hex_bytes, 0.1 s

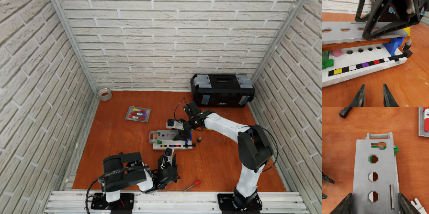R 81 795 438, -65 76 -1, -2 0 100, 64. L 69 844 334, 37 34 87, 93 -14 -34, 25. Camera 895, 1 78 62, 100 -1 0

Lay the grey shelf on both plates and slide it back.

7FB800816800800800C2F800800800800800800B90
